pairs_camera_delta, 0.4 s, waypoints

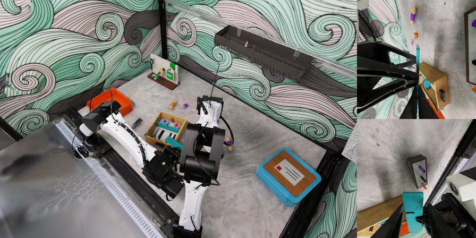R 46 138 807, -37 74 56, -46 38 -80, 48. L 0 126 812, 46 -37 81, -37 75 55, 4. Camera 821, 0 -64 -77

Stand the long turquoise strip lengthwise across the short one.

R: position x=+12 y=-25 z=-17 rotation rx=+1.1 ry=+0.2 rz=-0.7 grip=+1 | L: position x=-8 y=-1 z=-1 rotation rx=-0.6 ry=-0.6 rz=-0.7 grip=-4
